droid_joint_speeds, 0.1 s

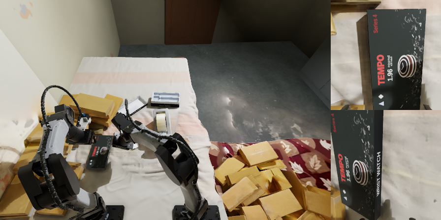R joints 47 113 84 -34 -18 51, 288 172 85, 8 53 -84, 3 -85 -53, 39. L joints 24 89 73 -65 9 25, 290 308 131, 20 -9 -98, -4 -100 8, 64. Camera -94 -64 849, 63 -1 -78, 0 -100 1

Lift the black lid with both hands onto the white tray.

done
